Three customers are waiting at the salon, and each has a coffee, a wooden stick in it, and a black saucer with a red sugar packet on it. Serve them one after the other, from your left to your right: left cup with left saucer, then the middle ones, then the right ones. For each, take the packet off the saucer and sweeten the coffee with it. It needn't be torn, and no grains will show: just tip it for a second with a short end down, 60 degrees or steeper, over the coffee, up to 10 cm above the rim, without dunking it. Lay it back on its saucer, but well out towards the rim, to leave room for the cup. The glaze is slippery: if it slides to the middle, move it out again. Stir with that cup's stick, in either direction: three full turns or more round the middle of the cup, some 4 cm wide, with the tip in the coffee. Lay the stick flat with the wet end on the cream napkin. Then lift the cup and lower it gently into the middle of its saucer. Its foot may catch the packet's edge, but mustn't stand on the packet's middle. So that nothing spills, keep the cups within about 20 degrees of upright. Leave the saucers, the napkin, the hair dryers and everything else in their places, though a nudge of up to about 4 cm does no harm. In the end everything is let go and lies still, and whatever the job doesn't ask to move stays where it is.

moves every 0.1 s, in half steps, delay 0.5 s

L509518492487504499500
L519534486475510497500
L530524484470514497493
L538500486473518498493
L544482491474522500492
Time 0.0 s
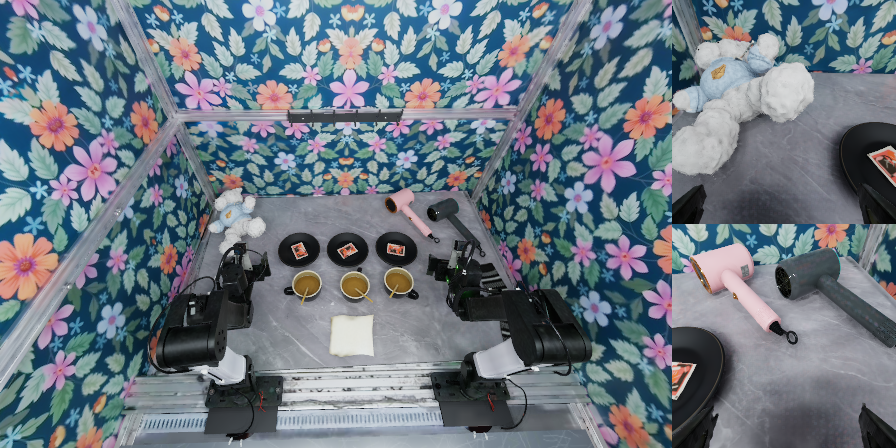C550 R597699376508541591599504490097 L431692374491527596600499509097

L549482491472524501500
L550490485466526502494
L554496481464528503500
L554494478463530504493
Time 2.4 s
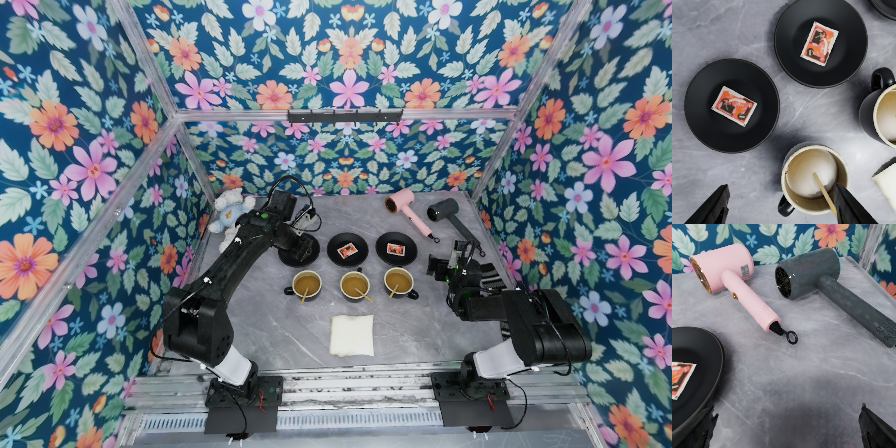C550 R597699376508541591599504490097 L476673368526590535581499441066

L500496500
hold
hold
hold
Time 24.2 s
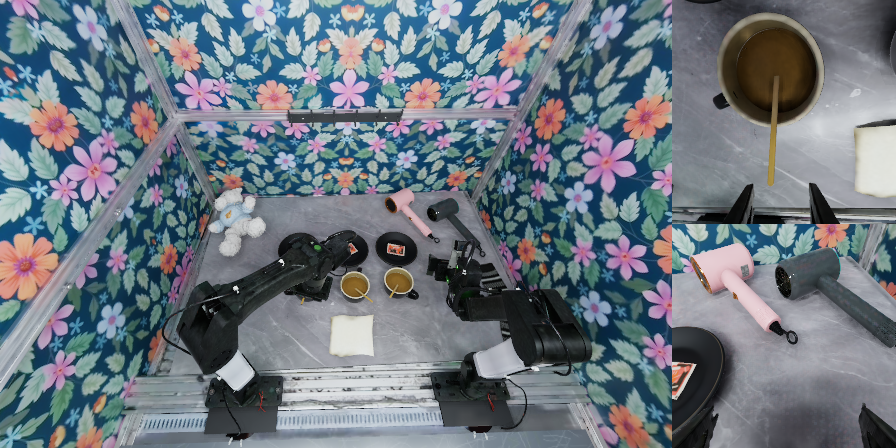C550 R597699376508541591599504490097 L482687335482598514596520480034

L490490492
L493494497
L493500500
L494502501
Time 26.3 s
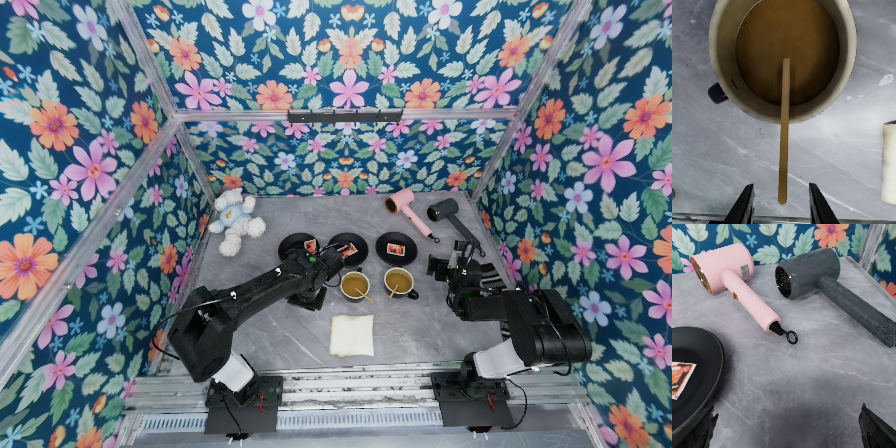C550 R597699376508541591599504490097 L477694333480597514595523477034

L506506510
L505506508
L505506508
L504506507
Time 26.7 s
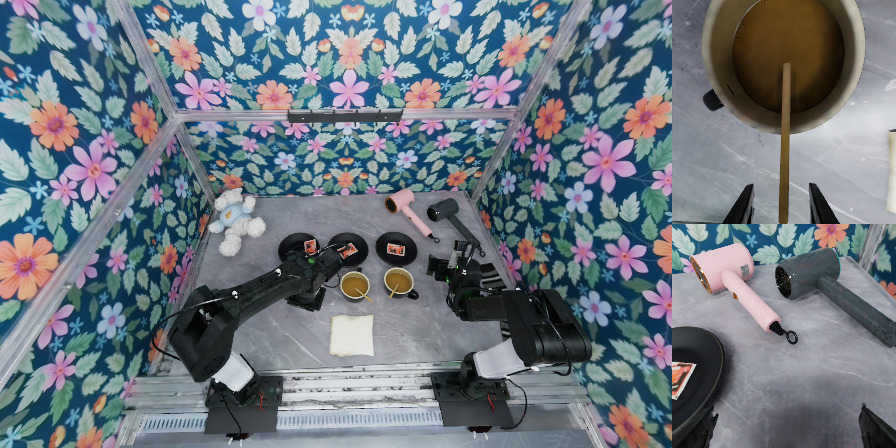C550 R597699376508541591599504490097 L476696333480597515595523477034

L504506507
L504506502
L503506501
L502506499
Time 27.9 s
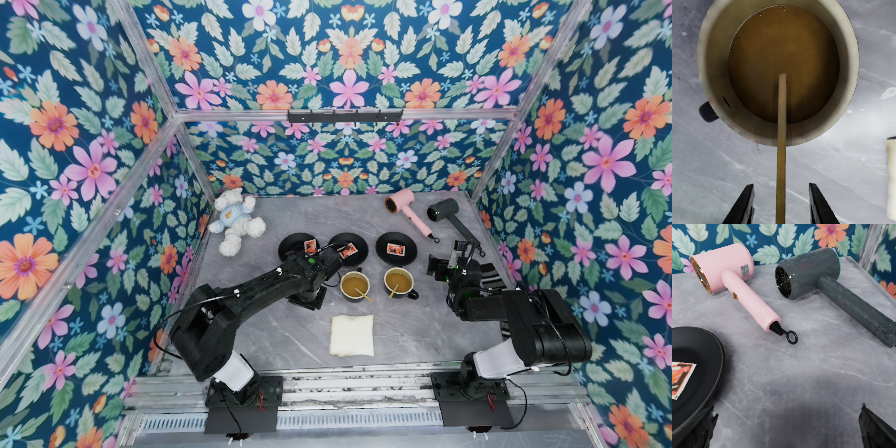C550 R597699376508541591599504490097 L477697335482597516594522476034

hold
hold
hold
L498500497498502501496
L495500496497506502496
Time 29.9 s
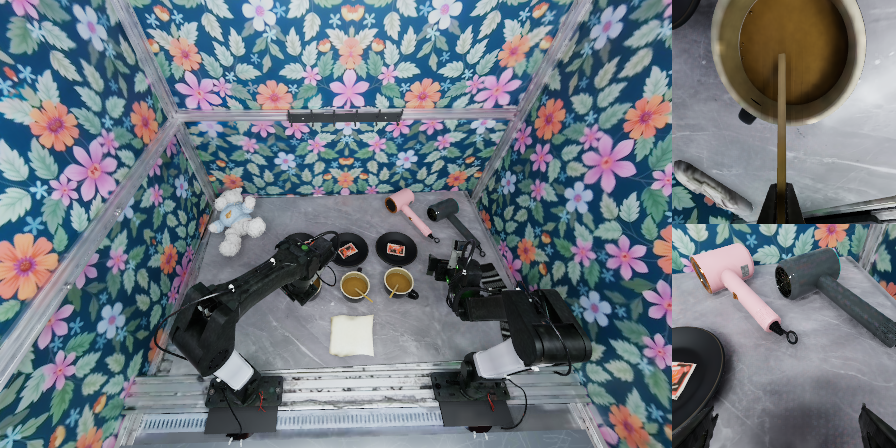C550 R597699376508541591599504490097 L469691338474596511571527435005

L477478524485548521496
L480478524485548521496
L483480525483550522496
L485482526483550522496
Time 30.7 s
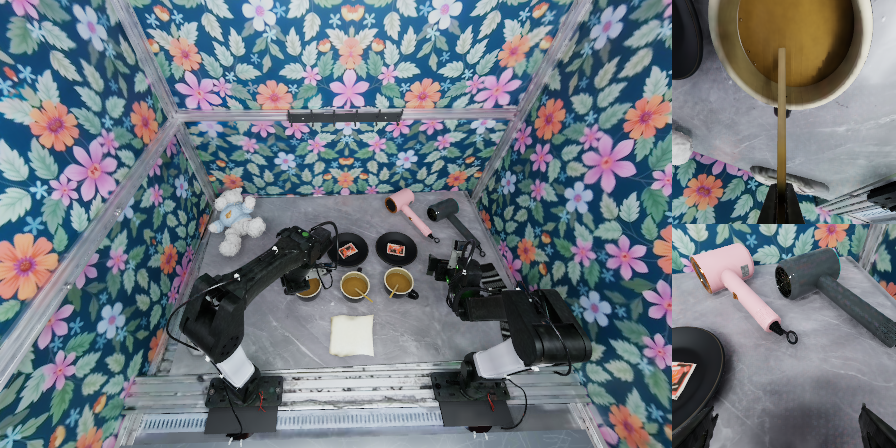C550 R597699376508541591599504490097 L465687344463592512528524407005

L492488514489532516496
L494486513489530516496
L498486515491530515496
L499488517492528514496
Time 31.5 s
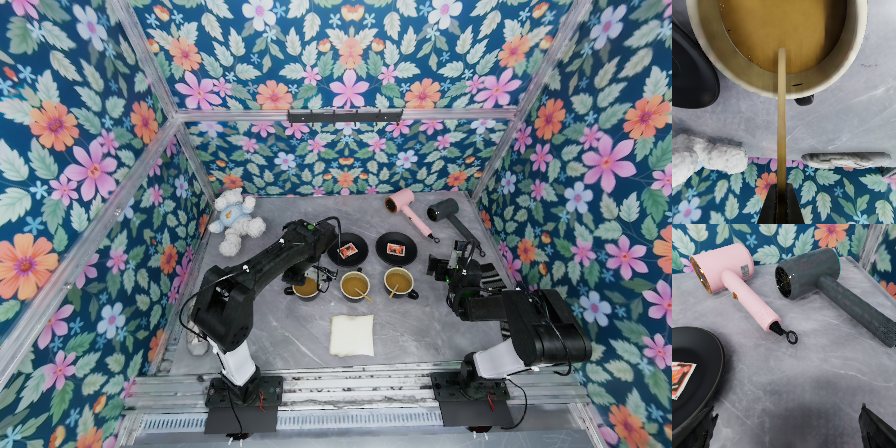C550 R597699376508541591599504490097 L464684351455588517488513402005

L498492501499506506496
L497492499
L497492499
L497494499
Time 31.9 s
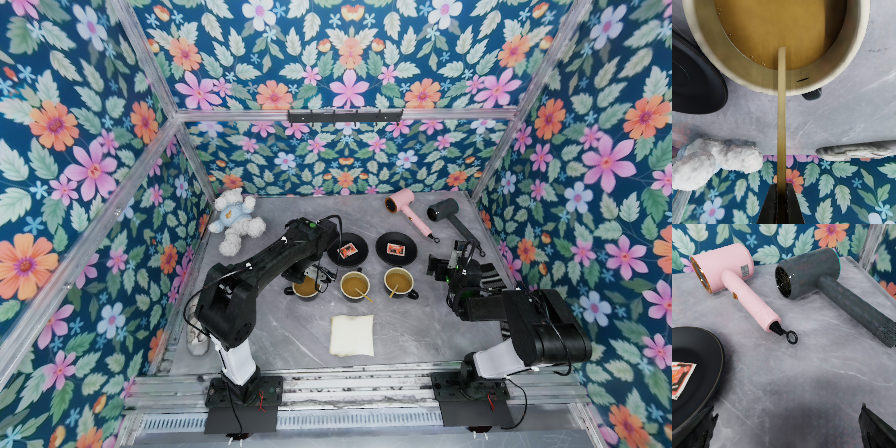C550 R597699376508541591599504490097 L464684353453586518478509403005

L497496499
hold
hold
L501500506
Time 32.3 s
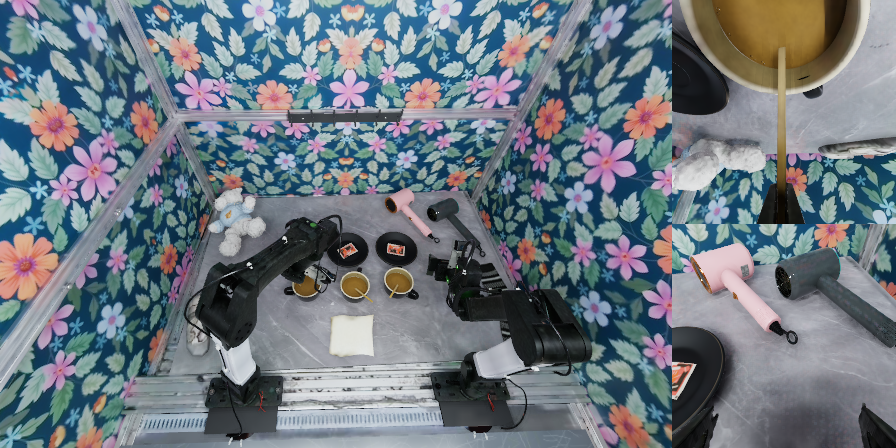C550 R597699376508541591599504490097 L464684353452586519476508403005

L501500513498498501496
L515500524
L525502529499496498496
L538502519
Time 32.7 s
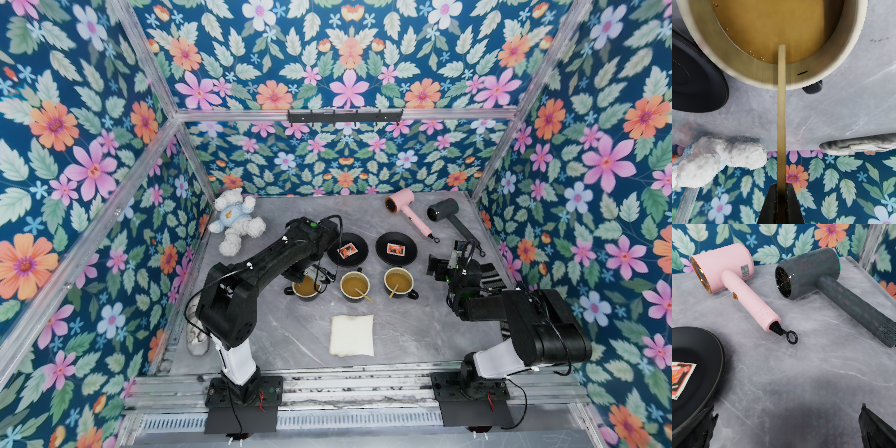C550 R597699376508541591599504490097 L464683353451585519475507404005

L544502506
L546502483
L540504470501494497496
L523506457501494497496
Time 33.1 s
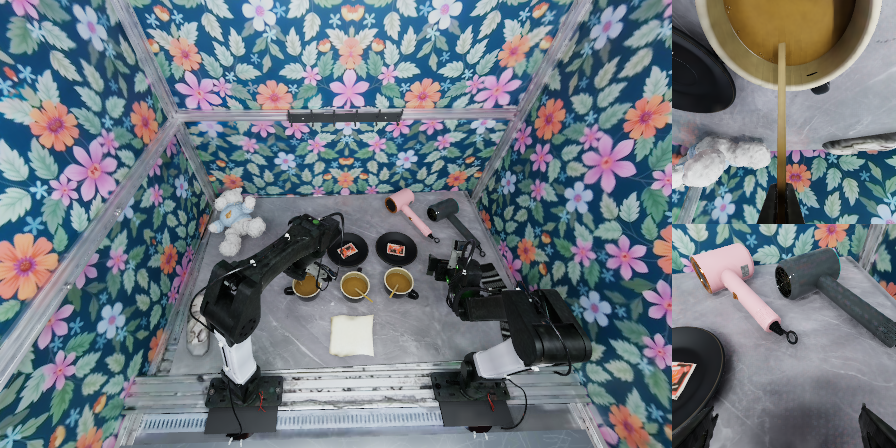C550 R597699376508541591599504490097 L466683356451585519474507404005

L510506451501494497496
L487506449498496497496
L469498451
L457490468503496493496
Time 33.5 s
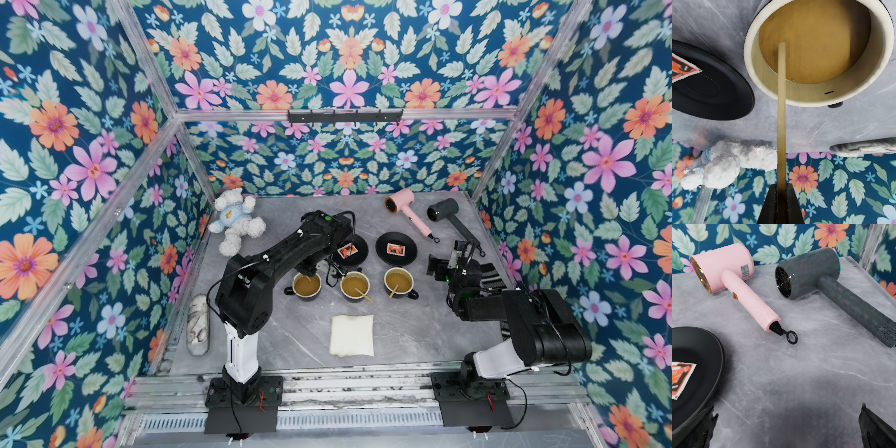C550 R597699376508541591599504490097 L473682358451585520472507404005

L453490485505496492496
L455496507505496492496
L454502521503496493496
L470502535501496494496
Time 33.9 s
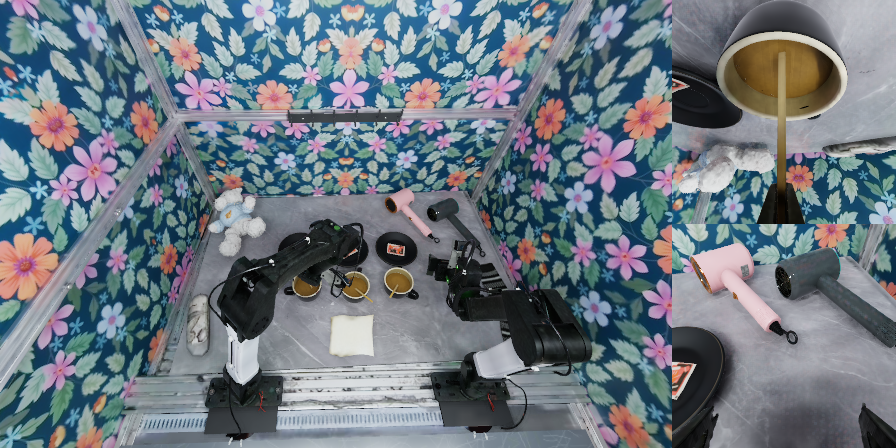C550 R597699376508541591599504490097 L474684351449584519471504404005

L483500541502496496496
L507498545504496495496
L524502546504496495496
L538506531
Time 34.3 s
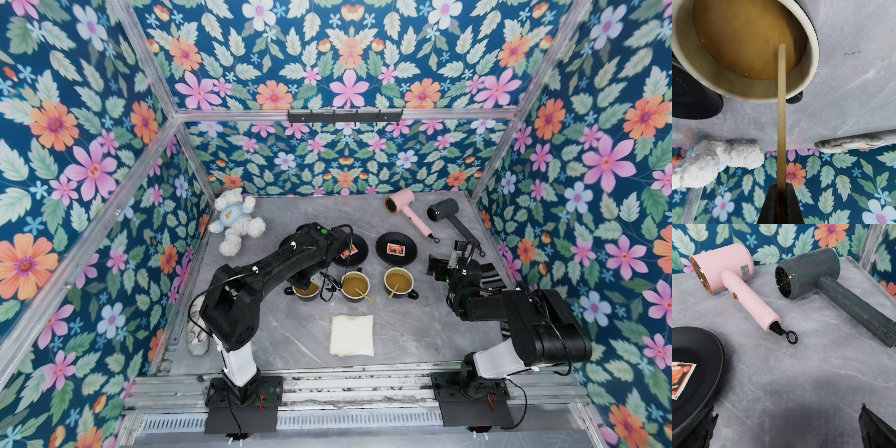C550 R597699376508541591599504490097 L468683349450584519472505404005

L545506515
L544504491
L545504474501496497496
L527504460
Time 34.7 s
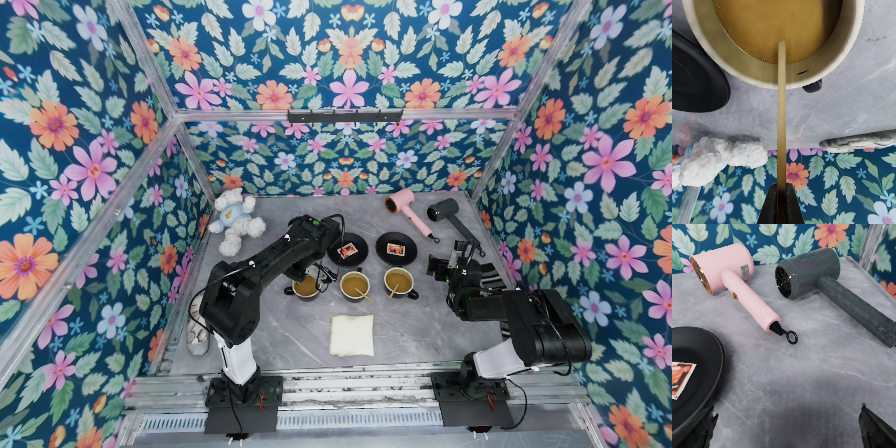C550 R597699376508541591599504490097 L466682355451585518474506404005

L513504452501496497496
L490504450
L473500449500498496496
L460492466503496493496
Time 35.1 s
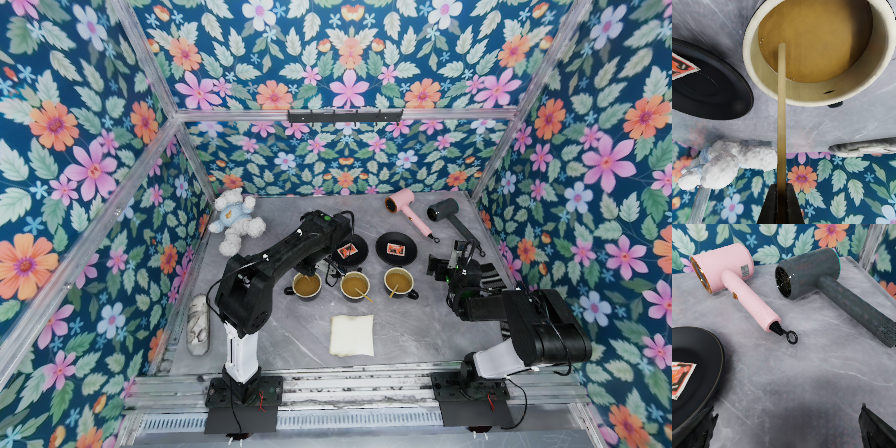C550 R597699376508541591599504490097 L473683358451585520473507404005

L455492481505496492496
L455496504505496492496
L453500520503496493496
L466500536501496494496
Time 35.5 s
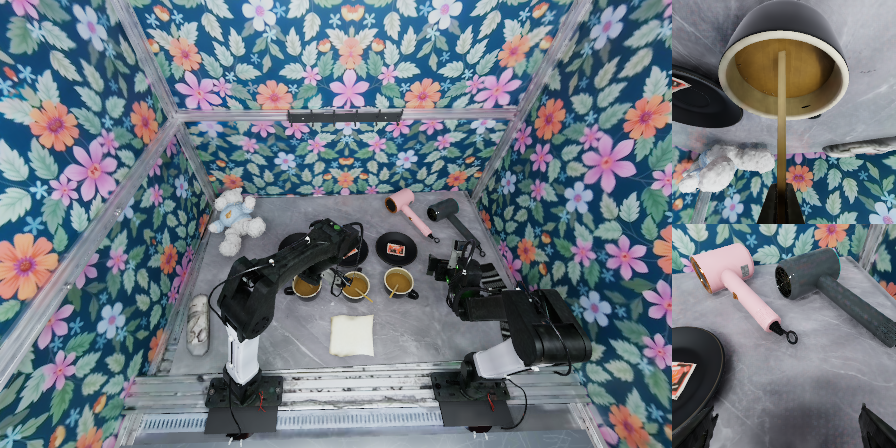C550 R597699376508541591599504490097 L475684351449584519471505404005

L479500542502496496496
L503498543504498495496
L522500547504496495496
L537506536
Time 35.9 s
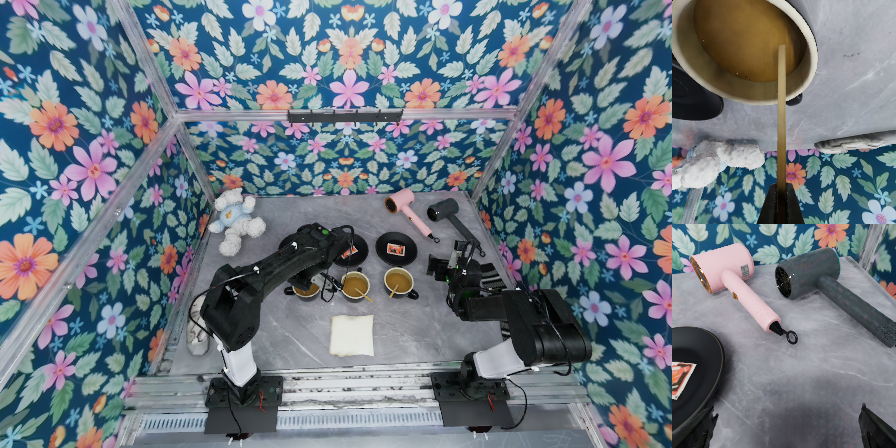C550 R597699376508541591599504490097 L468683348450584519472505404005

L544506522
L543506494
L545504477501496497496
L532502461
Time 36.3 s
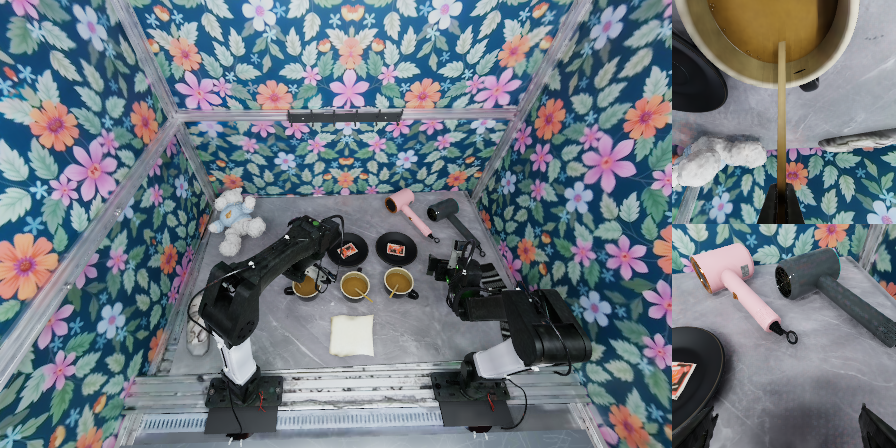C550 R597699376508541591599504490097 L465682354450585518474506404005

L518502453501496497496
L496504453
L477504448500496496496
L461494461501496494496
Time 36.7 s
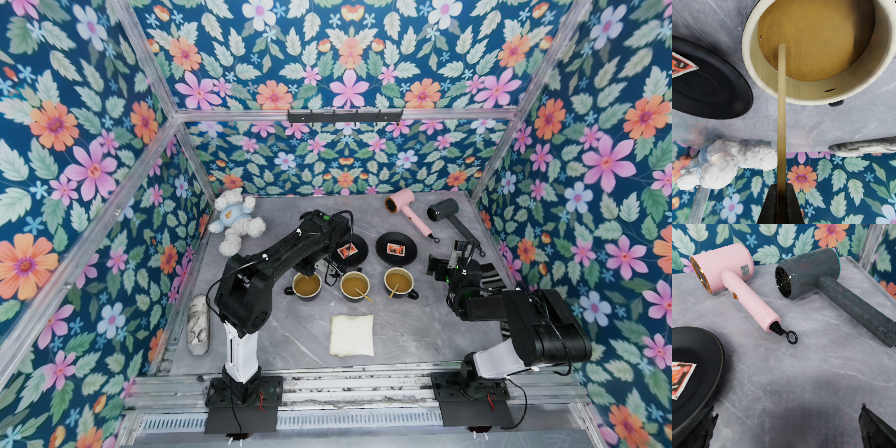C550 R597699376508541591599504490097 L472683358451585520473507404005

L455490476504498491496
L455494500504496491496
L453500515503496493496
L465502531503496493496
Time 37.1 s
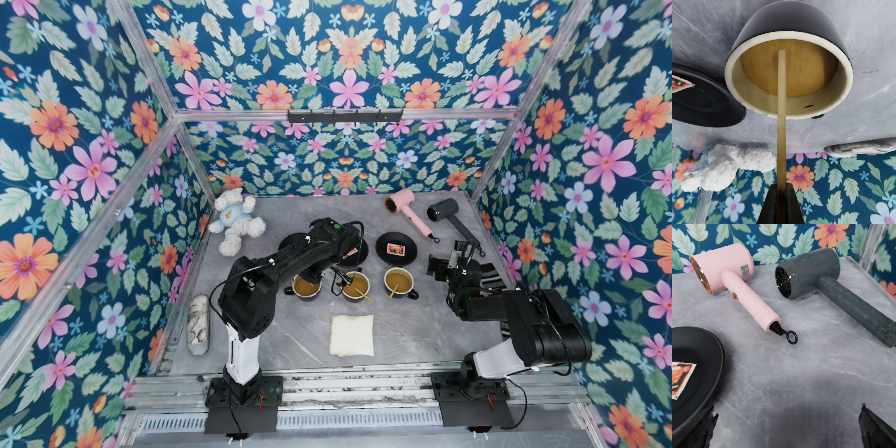C550 R597699376508541591599504490097 L475684352449584520471505404005

L477502538501496494496
L498500542504496495496
L515500547504496495496
L531504538
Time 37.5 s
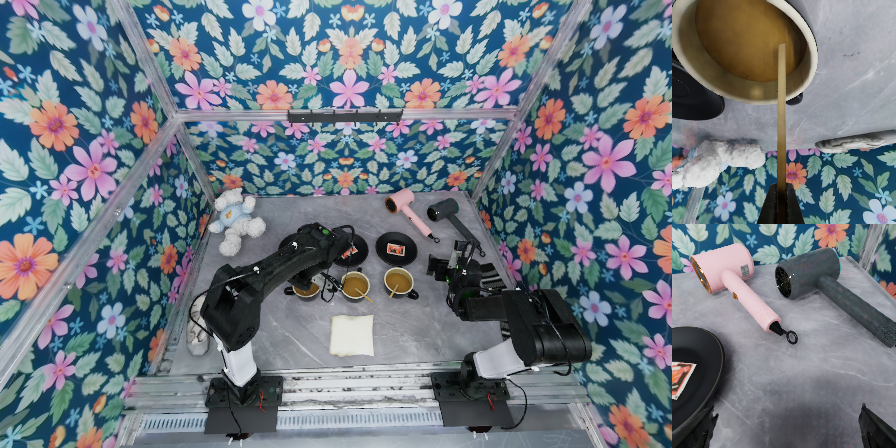C550 R597699376508541591599504490097 L468683348450584519472505404005

L533506522
L529504508
L519502500
L516502495
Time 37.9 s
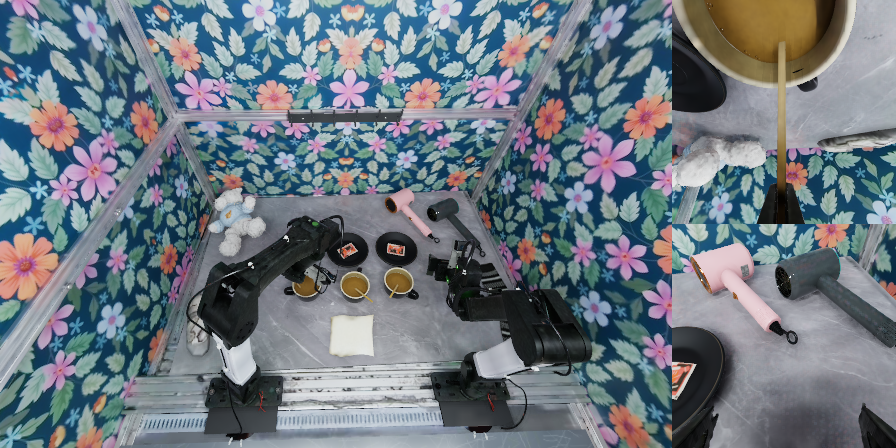C550 R597699376508541591599504490097 L465682354451585518474506404005

L514504492501494497496
L517504489
L519504488
L517504489501496497496
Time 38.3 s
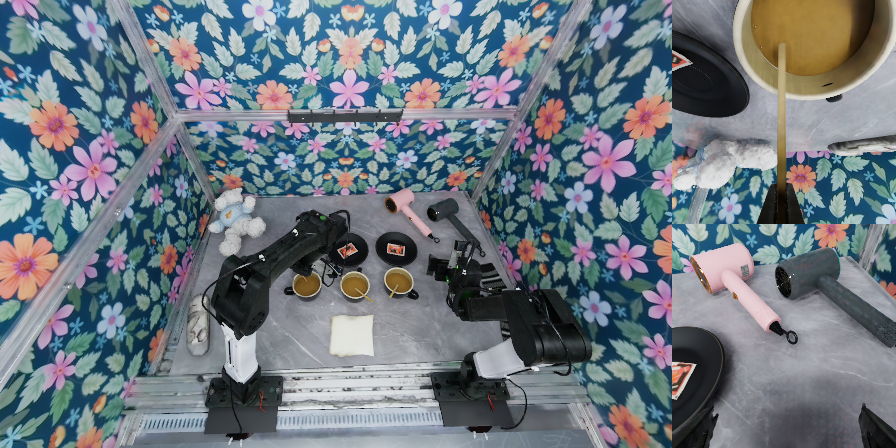C550 R597699376508541591599504490097 L470683358451585519474507404005

L515506490
L510506494
L507506496
L502506496
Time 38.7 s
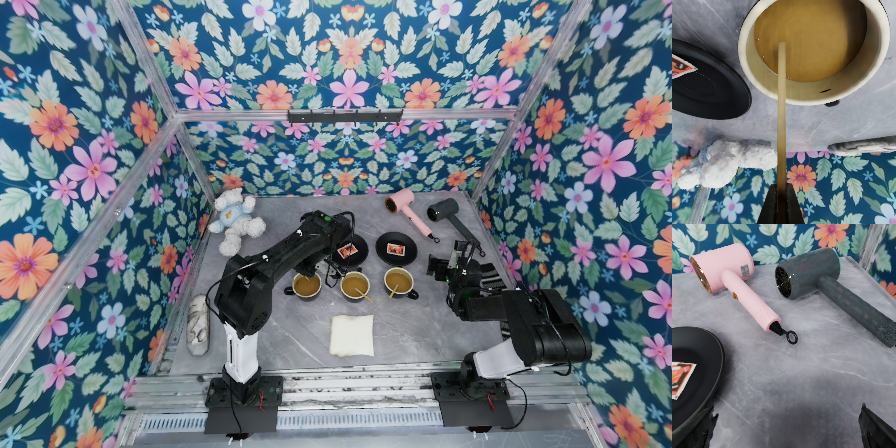C550 R597699376508541591599504490097 L472682358451585520473507404005

L502504496
L502504496
L502504496
L502504499
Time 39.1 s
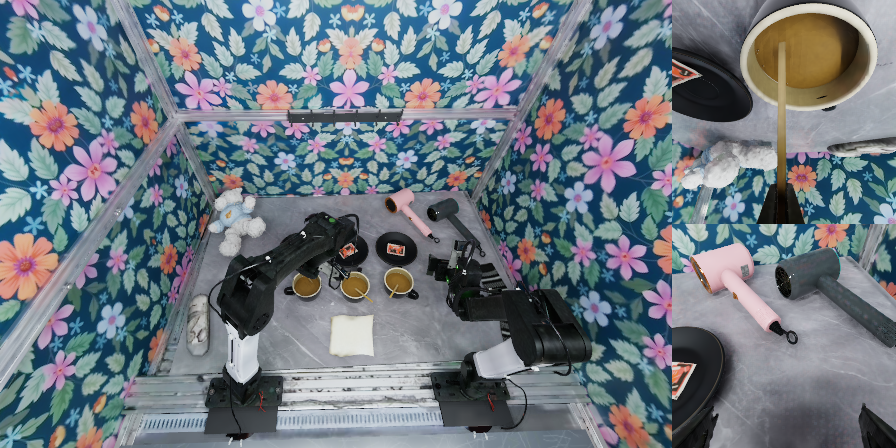C550 R597699376508541591599504490097 L474682357451585520473507404005

L502504499
hold
hold
hold
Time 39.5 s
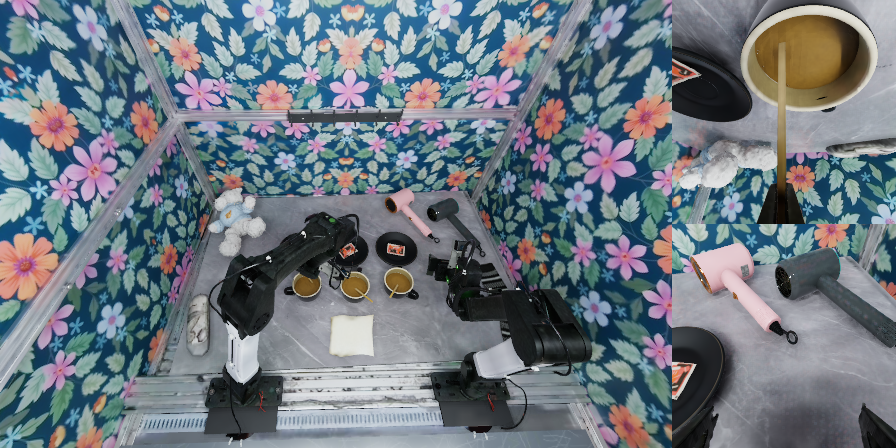C550 R597699376508541591599504490097 L474682356451585520474507404005

hold
L492486491496506490496
L485470483493510481496
L466450479493510467496
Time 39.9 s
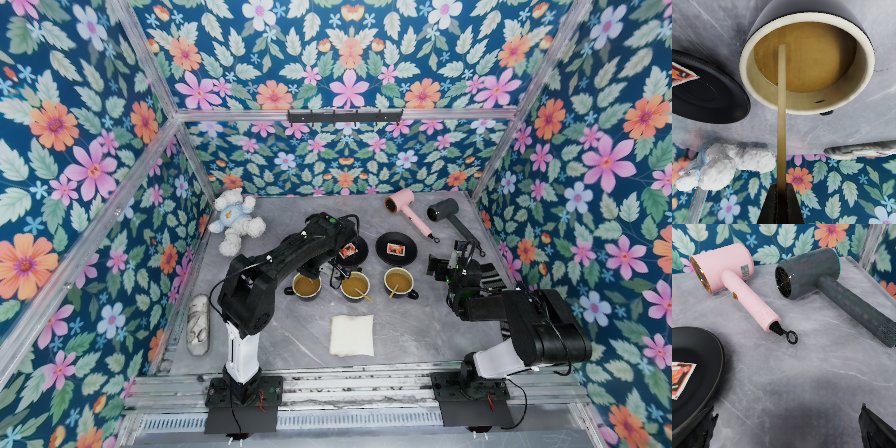C550 R597699376508541591599504490097 L474683356451585519475507403005

L448432481500506455496
L444436486505502455496
L453452492507500458496
L490480492506502464496
L521496492505504466496
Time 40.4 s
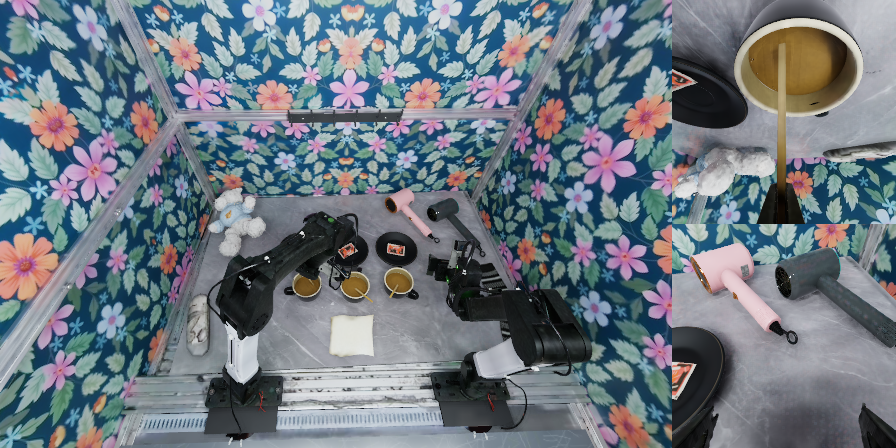C550 R597699376508541591599504490097 L474682355455588517474505404005

L551500473511506460496
L566496454515506453496
L574494437516504446496
L578490437517502440496
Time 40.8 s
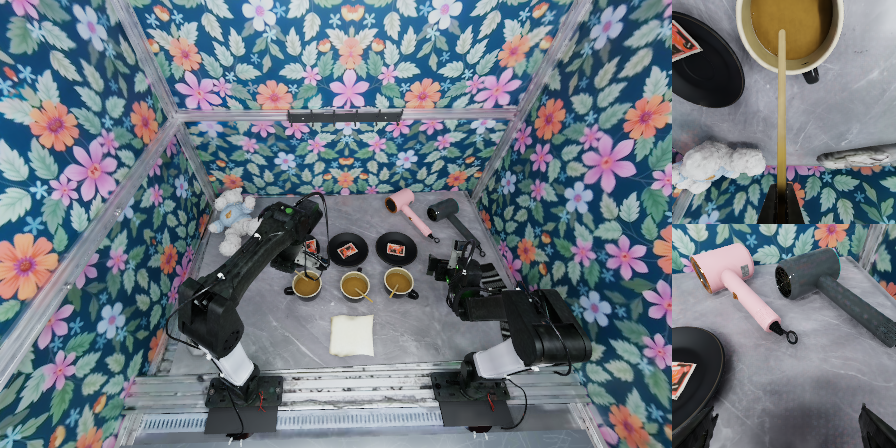C550 R597699376508541591599504490097 L462671353475595517482513403005

L563494461513500452496
L564502463510500451496
L570506461507502446496
L557506467506502456496
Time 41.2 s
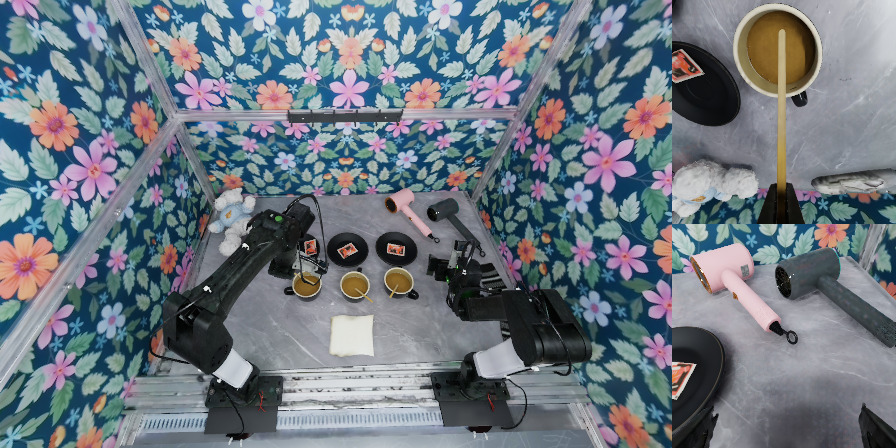C550 R597699376508541591599504490097 L467673347489598519482516403005

L565500464504502450496
L571504463502502447496
L560506467502502454496
L563508465498502452496
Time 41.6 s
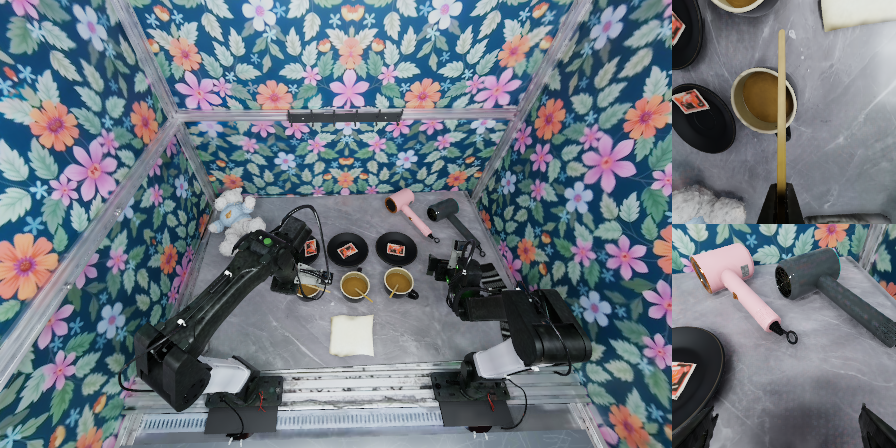C550 R597699376508541591599504490097 L475673337510597522486523404005

L571512467498502447496
L562512471497504454496
L559520473497502457496
L560526479496500455496
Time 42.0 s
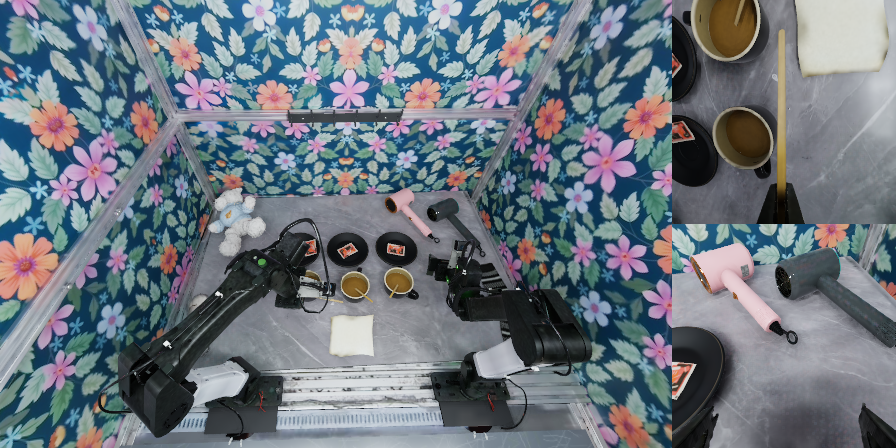C550 R597699376508541591599504490097 L481676329528594519490523403005

L554532478495500461496
L549538481494500468496
L546540488496500474496
L542554483493500478496
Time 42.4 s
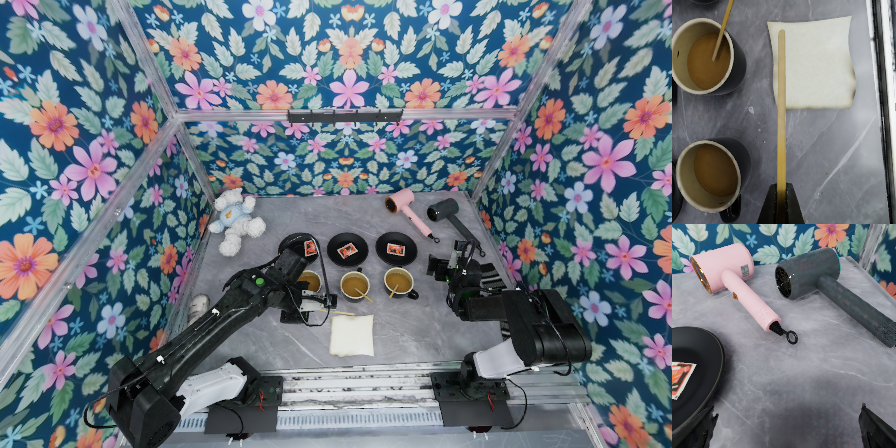C550 R597699376508541591599504490097 L487682322544589514494518402005

L536544489494500483496
L533542496495504489496
L532536501498506489496
L528540499500508493496
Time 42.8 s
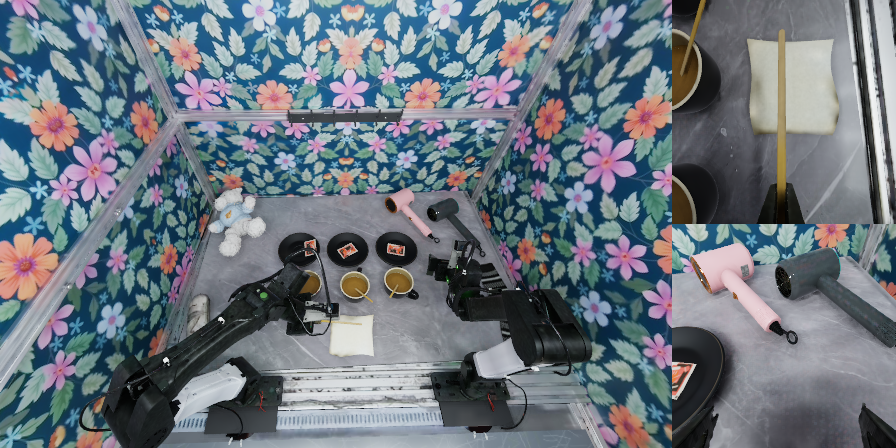C550 R597699376508541591599504490097 L492691316553585507497511401005

L524532497502508492496
L520522502503506486496
L515516505506502482496
L512516504506502482496
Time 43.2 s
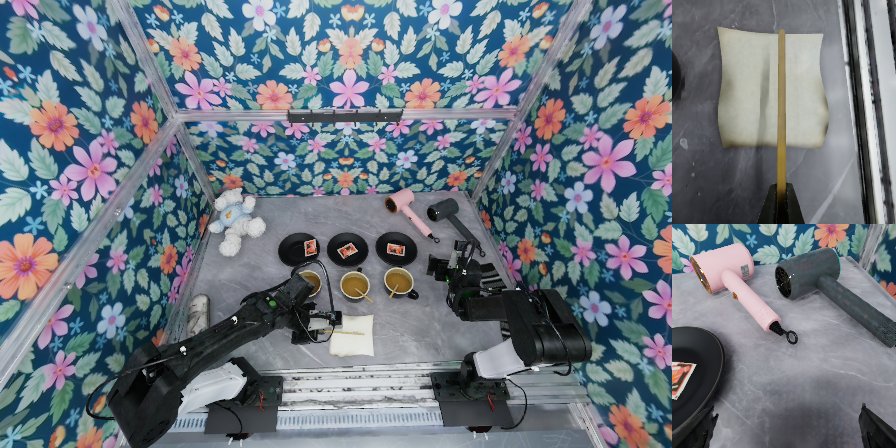C550 R597699376508541591599504490097 L494701313553585501498503400005

L512512504506502482496
L511506507506502482496
L510506505505502485496
L509508504504502488496
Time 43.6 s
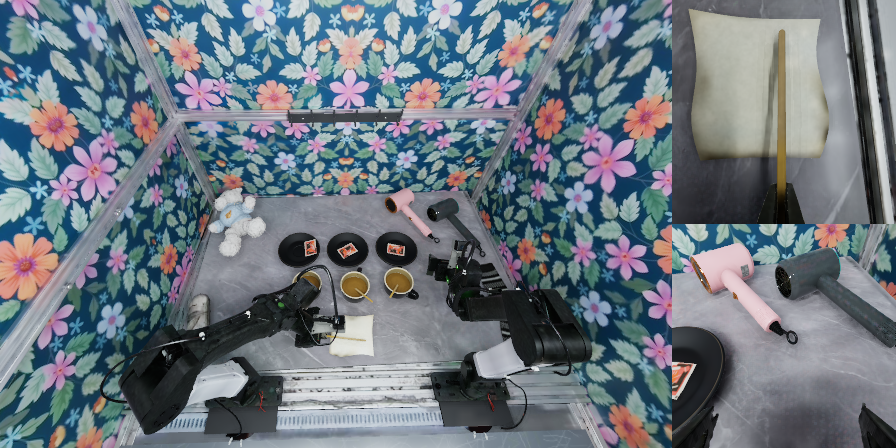C550 R597699376508541591599504490097 L495707311552585497495499400005

L508508502504502488496
L508504502504502488496
L507502503505502490496
L507500503505504492496
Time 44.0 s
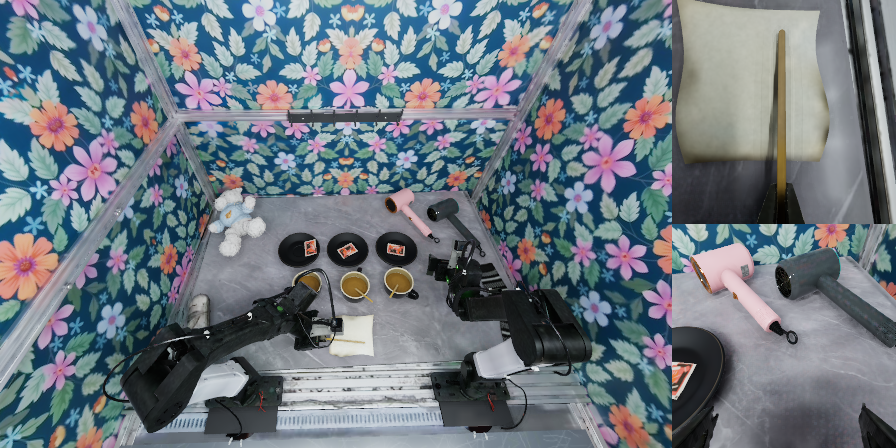C550 R597699376508541591599504490097 L495711311555584496497498400005

L507500503505504492496
L507498503505504492496
L504498502505502492496
L504498502506502494496
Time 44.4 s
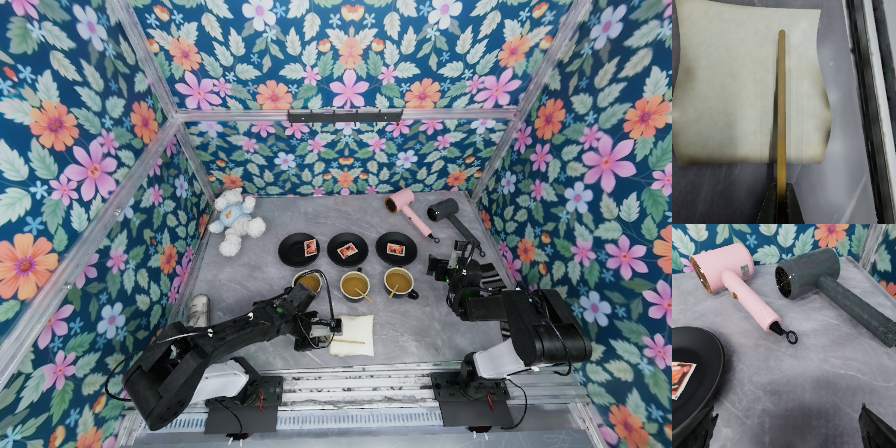C550 R597699376508541591599504490097 L495712311556583496497497400005

L504496502504502495496
L504496502505502497496
L503496501
L503496501
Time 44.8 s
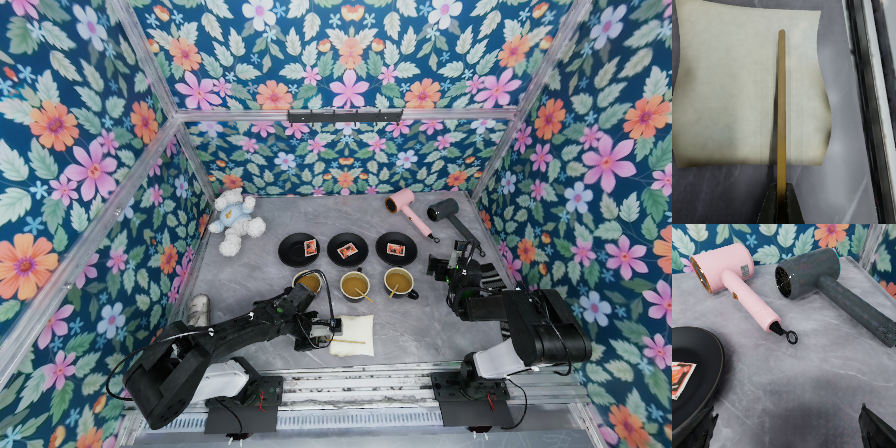C550 R597699376508541591599504490097 L495712311557582496496497400005

L503496501
hold
hold
hold
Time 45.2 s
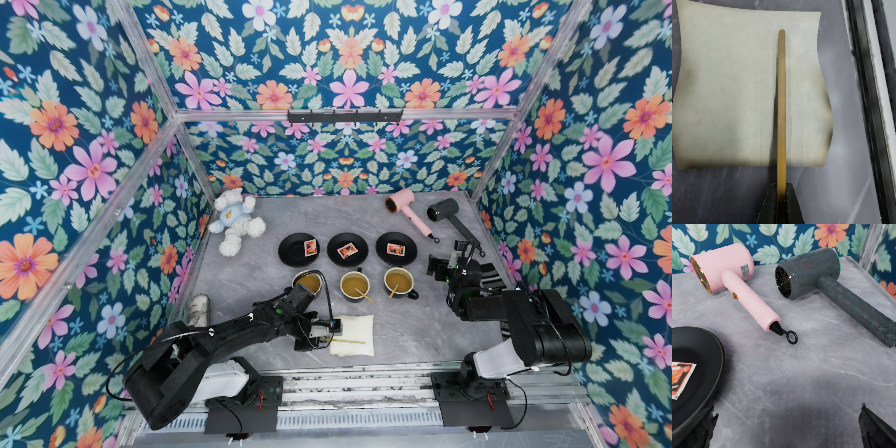C550 R597699376508541591599504490097 L496712311558581496496498400005

L494504494495500503518
L488506489493500507518
L483494487493498511514
L480480487491498515500
L489456493496502517500
L499438498502506518500
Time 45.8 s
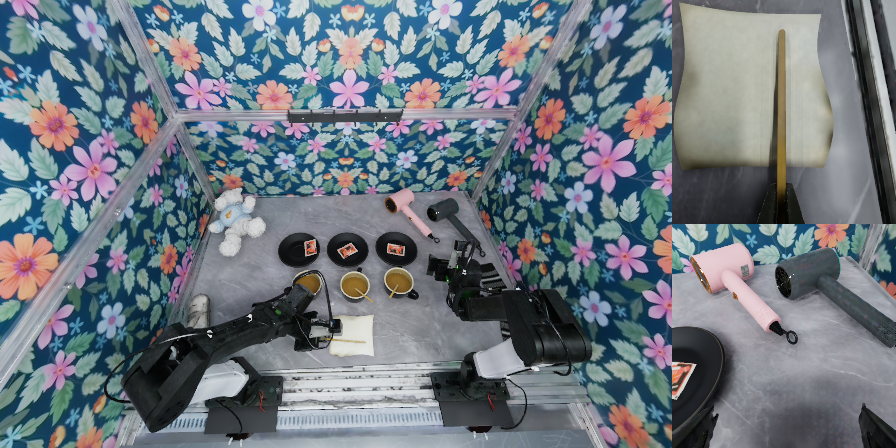C550 R597699376508541591599504490097 L496712311559581497496499400006

L489440502502508518507
L472450504499506517507
L447466521497498521513
L432474538498492523509
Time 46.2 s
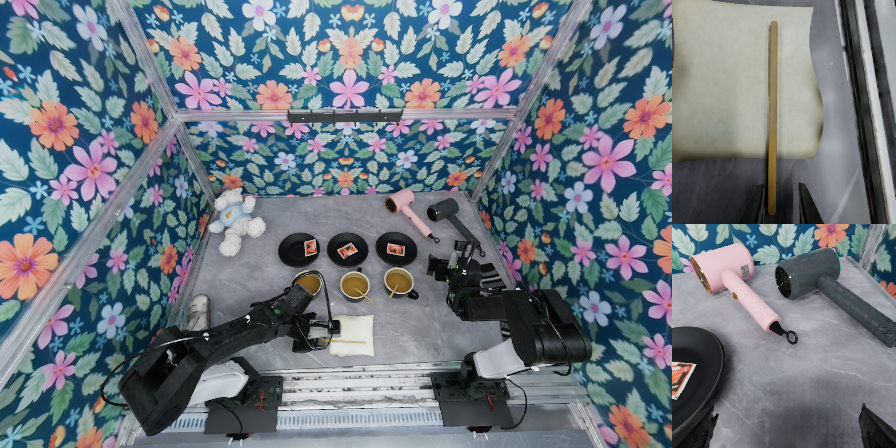C550 R597699376508541591599504490097 L494710310556582495496497400021

L434480539498492523505
L434488541496492524509
L433494544495490526509
L427494553495486529505
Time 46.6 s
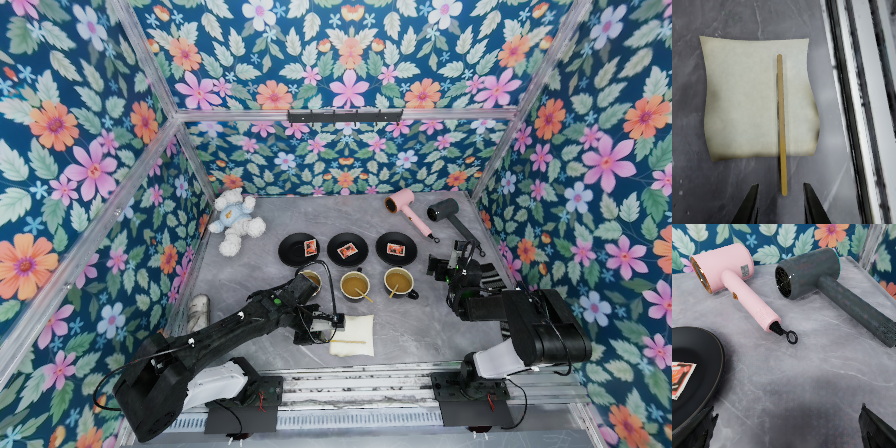C550 R597699376508541591599504490097 L495700312554584496492500400030

L445494537496490524500
L444496535494490525505
L439498538493488526505
L427498553491484527500
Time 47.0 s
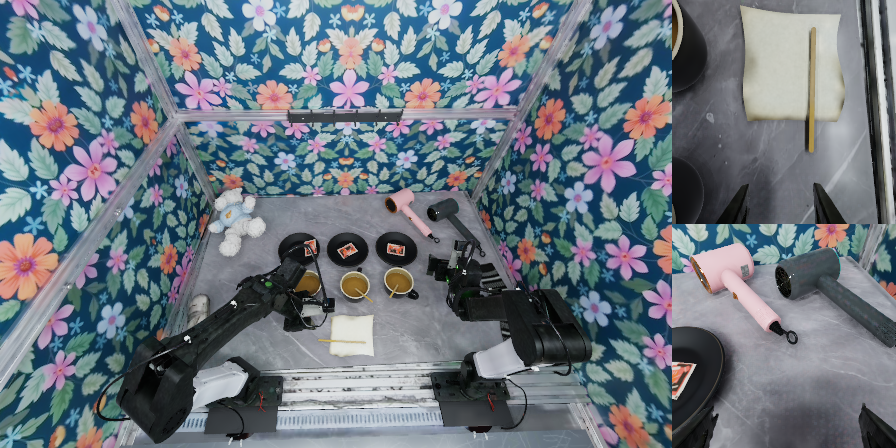C550 R597699376508541591599504490097 L487696320548588500499501400042

L442498536492488521500
L446498531492490521500
L451498528491490520500
L451496535491488520500
